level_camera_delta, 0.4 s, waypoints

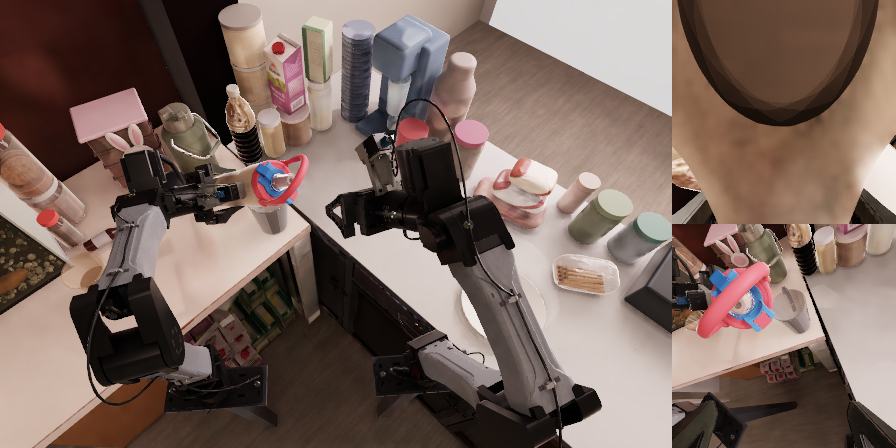R 28 554 372, -60 62 50, 79 37 49, 92. L -219 680 496, 68 47 57, 18 64 -75, 76. Camera 900, 0 86 52, 100 0 0

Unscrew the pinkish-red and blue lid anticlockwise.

R499501503499501500500 L500473503510502502482
